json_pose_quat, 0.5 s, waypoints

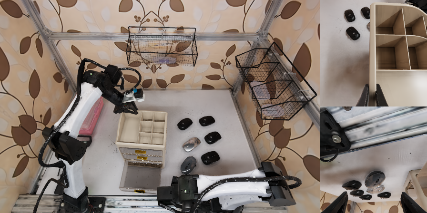R 60 -161 104, 38 -10 -92, 28 96 1, 80. L 334 64 278, -5 -63 -77, -100 7 0, 9. Camera -129 -58 883, 63 1 -78, 1 -100 -1
{"right": {"position": [0.060, -0.161, 0.104], "rotation": [0.199, 0.138, 0.970, -0.025], "gripper": 0.080}, "left": {"position": [0.334, 0.064, 0.278], "rotation": [0.246, 0.641, -0.690, 0.228], "gripper": 0.009}}

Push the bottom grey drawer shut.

{"right": {"position": [-0.010, -0.053, 0.098], "rotation": [0.246, -0.021, 0.969, 0.010], "gripper": 0.082}, "left": {"gripper": 0.003}}
